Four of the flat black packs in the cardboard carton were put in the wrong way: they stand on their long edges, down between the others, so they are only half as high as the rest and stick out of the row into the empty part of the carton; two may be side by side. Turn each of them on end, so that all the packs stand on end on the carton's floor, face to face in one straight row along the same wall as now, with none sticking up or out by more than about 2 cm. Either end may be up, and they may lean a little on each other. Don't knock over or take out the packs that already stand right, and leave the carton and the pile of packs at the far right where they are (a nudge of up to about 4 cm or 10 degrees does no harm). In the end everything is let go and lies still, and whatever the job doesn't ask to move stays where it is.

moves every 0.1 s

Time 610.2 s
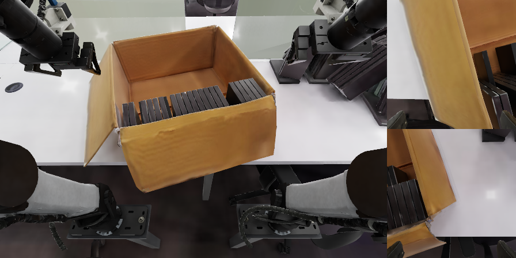C553 R567562346499587550600501501093 L428567344500591541600499504093

R493502506496498499463 L508501504497498499460
R485503512492496499463 L515503509494496499460
R473505518490495499481 L526505514492495498465
R467507519491496499500 L530504516493494498486
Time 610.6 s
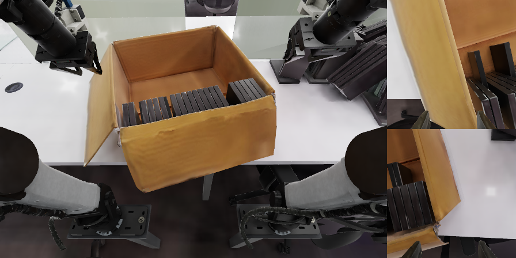C553 R561564351497590543600500507057 L435569347502593536600497503044

R465508514491498499500 L530503515494492499492
R466508513493500499500 L530504515495491499500
R467508515495501499500 L531505516496491498500
R467509515496501499500 L531506516497491498500
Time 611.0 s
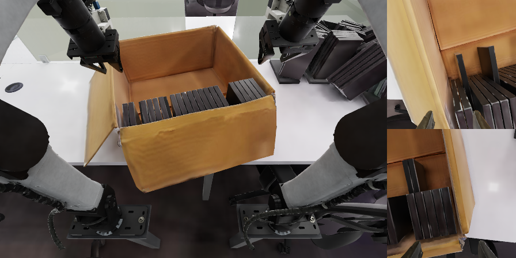C553 R548568355495593535599500513057 L446572353503596529600495506040

R467511516496501499500 L532508517497491498500
R467511518496501499500 L532508518497491498500
R467512519497500499500 L532509519497492497500
R468514520496500499500 L531512520496492497500
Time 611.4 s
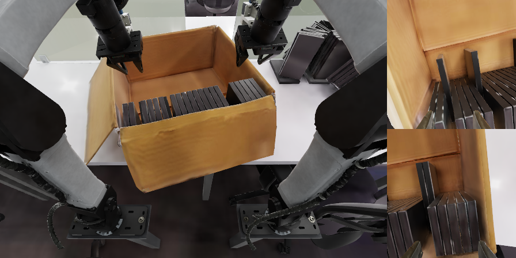C553 R536573360496595530599499516057 L458576358505597524599493511040

R468516521496500500500 L530514519496492497500
R469516522496500500500 L531515519495493497500
R472520522496499500500 L528519518494493497500
R473523523496498499500 L525522518493494497500
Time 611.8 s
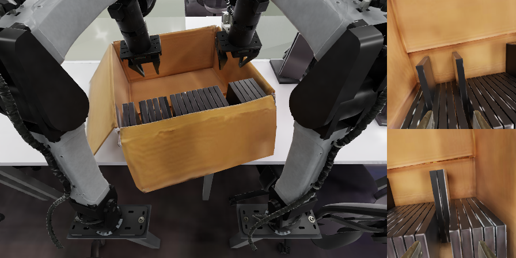C553 R525580367496597524598500519057 L467583364505598518598492516040

R475524523496498500500 L522526515491494497500
R479528526496498500500 L517529512490494497500
R484531527496497500500 L513533509489495497500
R487532526495497500500 L509534507488495497500
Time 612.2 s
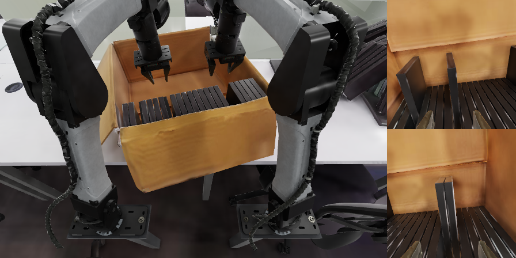C553 R520591374498599517598499520057 L471594368505600507598493521040

R489535524493496499500 L506536506487495498500
R490536521492495499500 L504537505486495499500
R492536516490494499500 L502534504486495499500
R495526508491495499500 L500523502490496499500
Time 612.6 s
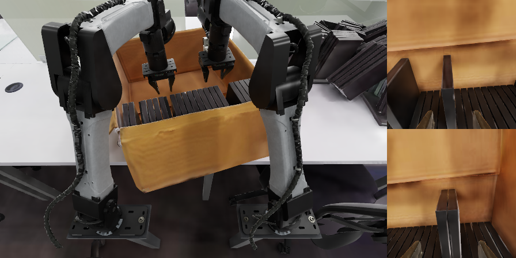C553 R516603381499600510597498524057 L472606370506600494597496525040

R497522502491495499500 L500518500491497499500
R500519498492496499500 L500514497492497500500
R501518497492497499500 L500514497491497500500
R501519497492497499500 L499515496491497500500
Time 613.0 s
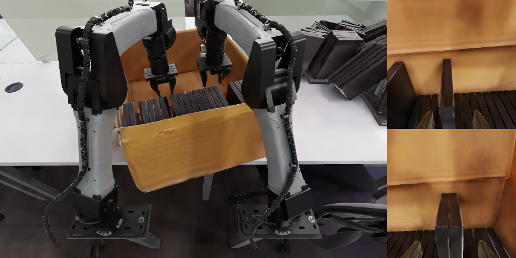C553 R516608382501600504596498527057 L473611370506599488596497526040

R501517498492498499500 L499512496492497500500
R501514497493498499500 L498509495493497500500
R501512497494498500500 L499508495493498500500
R502511496494498500500 L499508496493498501500
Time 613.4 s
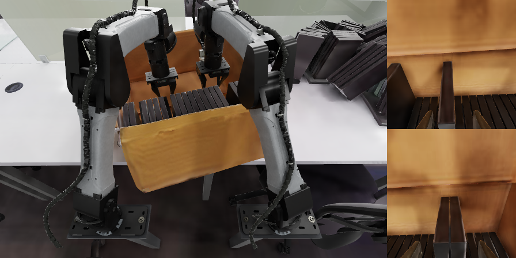C553 R515612383502600501596498528057 L473614370506599484596498527040

R501512497494498500500 L499508496493498501500
R502513497494498500500 L498508495493498501500
R502510497494499500500 L498505494494498500500
R502506496495499500500 L498502494495498500500
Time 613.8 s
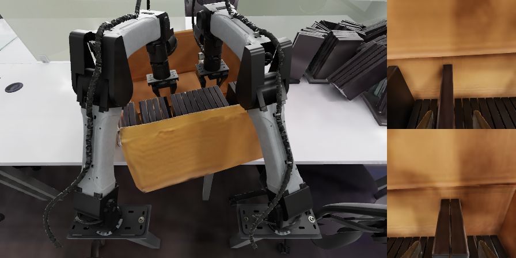C553 R515615383502600499596498529057 L473617371506598482596499527040

R502504496496499500500 L498501495496498500500
R503503495496499500500 L499501495496498500500
R503503495496499500500 L499501495496498500500
R502503495496499500500 L499501495496498500500
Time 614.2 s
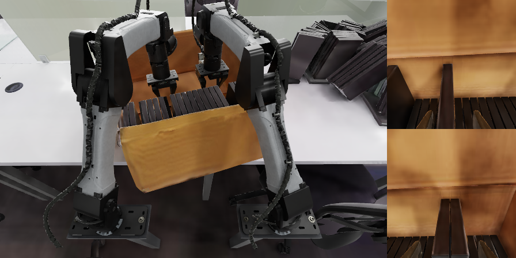C553 R515615383502600498596498529057 L473617370506598481596499528040

R502503496497500500500 L498501495496498501500
R501503498 L499500497497499501500
R501502498 L499500498
hold
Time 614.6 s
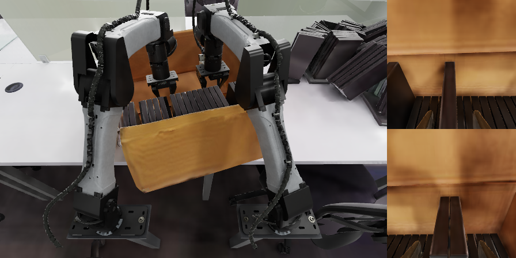C553 R516615382502600496596499529057 L472617369506597478596500529040

hold
hold
hold
hold
hold
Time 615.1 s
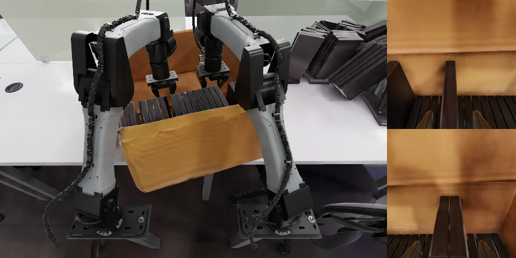C553 R516616382503600495596499529057 L472617369506597478596501529040

hold
R499498501
R500498501
hold
R499498501500500500464 L499500500500500500468
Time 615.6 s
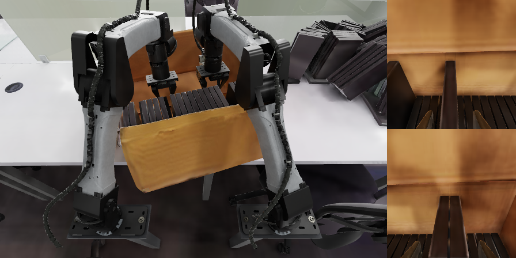C553 R516616382503600495596499529048 L472617369506597478596501529032

R499498501500500500464 L497500499500500500468
R498498501501500500481 L497500499500500500484
R500500500500500500492 L498500499500500500493
R501492499503500500492 L499492499504500501493
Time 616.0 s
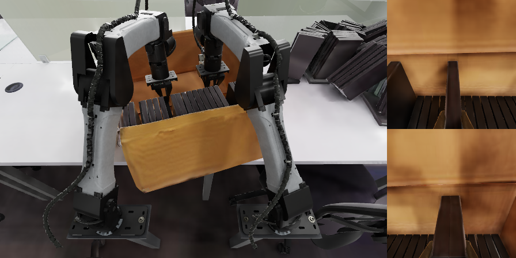C553 R515616382502600495596500529030 L472617369506597478595501530015

R501484499506500501492 L500484500507500502494
R501470499513500503490 L500471500514500504490
R500455501519500505490 L499459502520500505490
R499445503527500507490 L500451501527500507490
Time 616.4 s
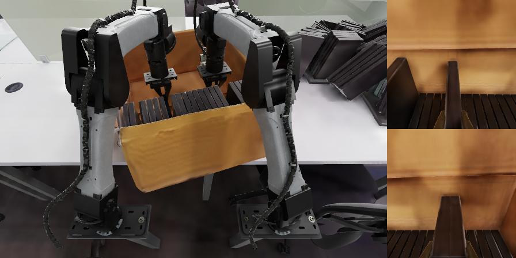C553 R516612379500600500596500530030 L471612369503599486595501530015

R498439506532500509490 L501449502530500508490
R497443505534500510490 L501455500531499508490
R497448505535500509490 L501460502532499509490
R499455501534500509490 L501464500532498509490
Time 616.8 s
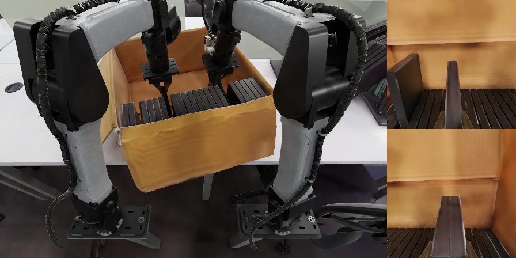C553 R518599377490596527596501530030 L472600365495599511596501529015

R500458499533501508490 L501464500533498509490
R500460496533501508490 L502465497534498508490
R500461493533501508490 L502466494534498508490
R501464489533501509490 L503469490534497508490
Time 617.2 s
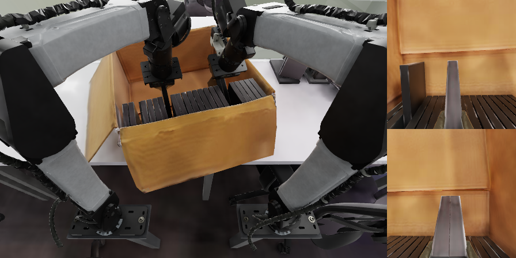C553 R519592372483584552595501530030 L474592360487592538596502528015

R502465486534501509490 L504471488534497508490
R503469483533501509490 L505476484533497508490
R504472481533501509490 L505478482533496507490
R502476489525501507490 L502482489525496504490
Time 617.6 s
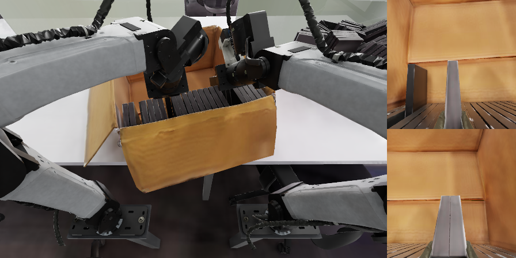C553 R522588364477564573595500530030 L477588352480576562596504526015

R503479490522501506490 L500485490523496503490
R502482491520501506490 L500488490520496502490
R502482489521501506490 L501489488521496502490
R501479490520501506490 L501488489519497501490
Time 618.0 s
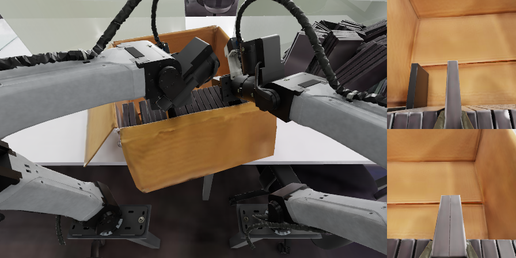C553 R523588359474553581595500530030 L479588347477566572596504527015

R500479495516501504490 L499488495516496500490
R500481498514501504490 L498489497514496499490
R500481498513501504490 L498490497513497499490
R501481496514501504490 L499490495513498499490
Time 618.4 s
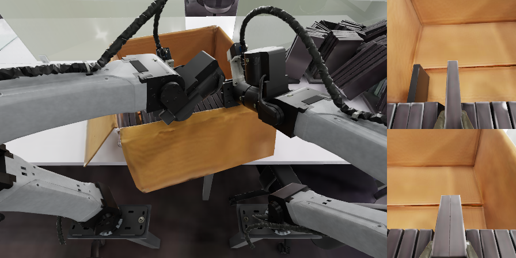C553 R524588357473547584595500530030 L479588345475559577596504529015

R501481495514501504490 L500491494512498500490
R501481495514501504490 L500492493512498500490
R500482496513501504490 L499492495511498500490
R500482499511501504490 L497492497509498500490
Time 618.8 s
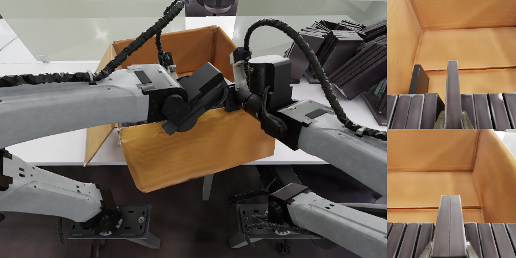C553 R525587355473541587595500530030 L480588343474554580596503529015

R499483500509501503490 L497492499507498499490
R499485501508501502490 L497492500506499499490
R499485501508501502490 L497492500506499499490
R499485501508501502490 L497492500506499499490
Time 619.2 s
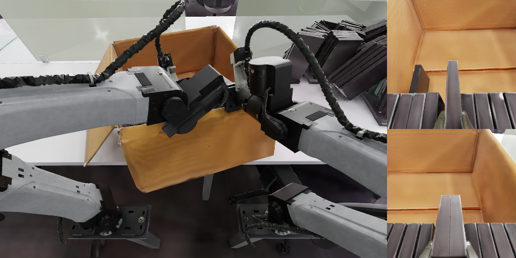C553 R525587355473540588596500529030 L480588343474553581596503529015

R499485501507500502490 L498492500505499499490
R498486501507500502490 L499493501505499499490
R498487501506500502490 L500494502504499499490
R499488502505500502490 L500497501
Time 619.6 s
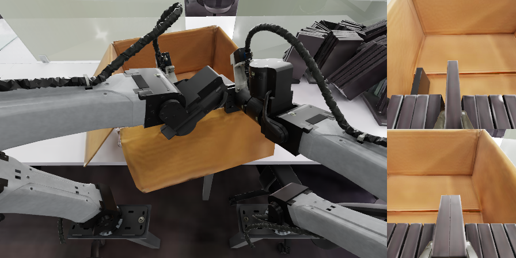C553 R524586354473537589595499530030 L480586343473549583595501530015

R500489503504501502490
R500492502503501502490
R500494502
R500496501
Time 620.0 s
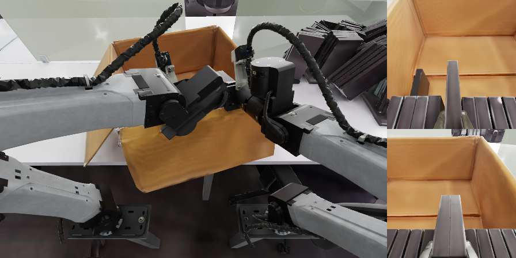C553 R524584355473534590596499529030 L480586343473549583595501530015

R500498500
hold
hold
R500499499500500500526 L500500499499500500530
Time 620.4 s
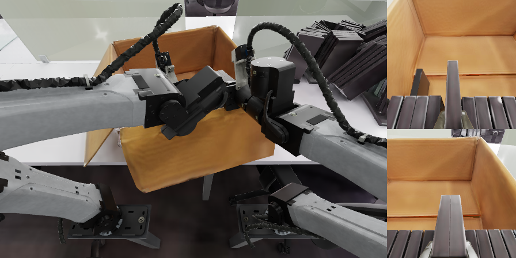C553 R524584355473534590596500529033 L480586343473549583595501530018

R500499498500500500526 L500500498499500500531
R500499498499500500518 L501499498499500500523
R500502498 L500498497
R500492500497499499500 L499494502494500499500
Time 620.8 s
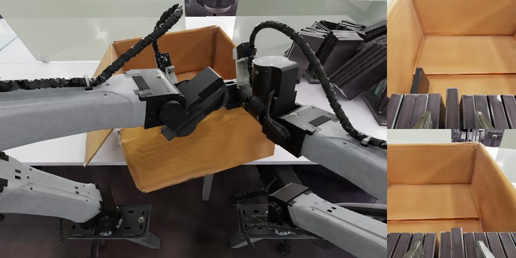C553 R524582355473531591596500529054 L480586342473549583595500530044

R499480501497499499500 L498489506490500498500
R499468500496499499500 L498486509486501496500
R499468498495499498500 L497489509481502496500
R500475497492499497500 L498496506478504497500
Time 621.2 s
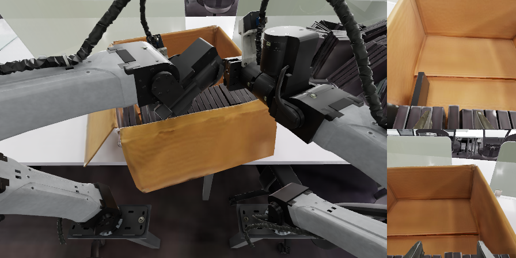C553 R524564356472524593596501529054 L478579346474556579594496534044

R501497497490499495500 L501504502481505499500
R501514497488499495500 L496507502477506499500
R500527497488499495500 L490507505473506498500
R499527498489499495500 L481505510470505495500
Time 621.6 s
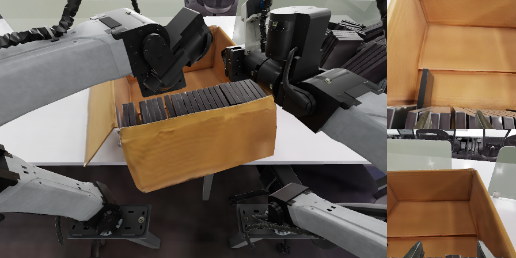C553 R524560356472526592596501529054 L473577349476569568594498535044

R499522498491499496500 L478507509469506493500
R500519499492499496500 L477516506467508493500
R500516499493499497500 L479521505466510492500
R500510499495499498500 L481527506466510491500
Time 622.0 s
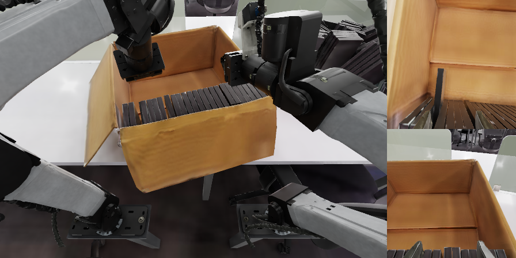C553 R524565355473533590596500529054 L461578355480586547592501538044

R500504499 L483529506467510489500
L488533506467510488500
R500497500 L492535507468510487500
R500497501 L499540507469509486500
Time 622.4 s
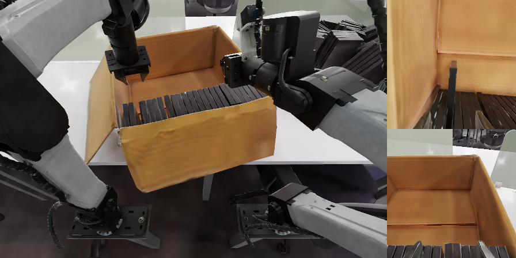C553 R524566355472535589595500530054 L453587360487597521593505536044

R500498501 L503543506470508486500
L508531501478506488500
L509531500480505488500
L509530499481504488500
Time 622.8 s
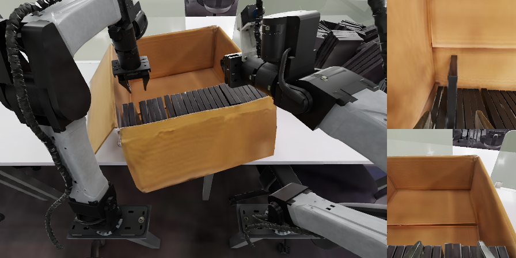C553 R524566355472535589595500530054 L452598363495600501595505532044

L507532501482502488500
L504534499482501489500
L504528496485501490500
L505521496487502491500
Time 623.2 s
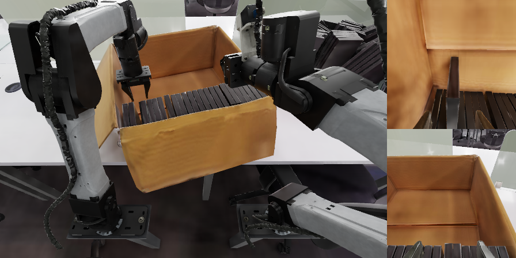C553 R524566355472535589595500530054 L451608364499599487595505531044

R500498500 L506517496489501492500
L506515496490501492500
L505514495491500492500
L504513496491500492500
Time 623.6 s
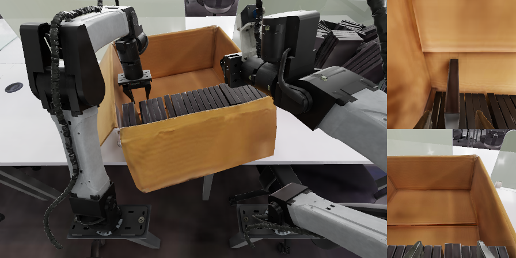C553 R524566355472535589595500530054 L451612364501598482595504530044

L504513496491500493500
L505514496491500493500
L505512495491500493500
L505508495493500493500
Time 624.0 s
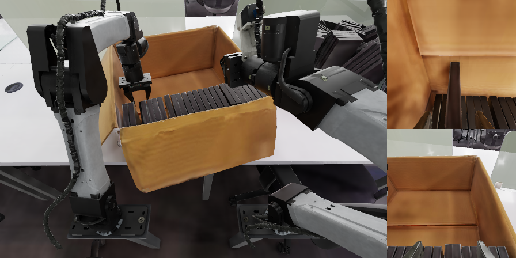C553 R524566355472535590595500530054 L451615364502598478595504529044

L505505495494500493500
L506504495494499494500
L506504495494499494500
L506504495494499494500
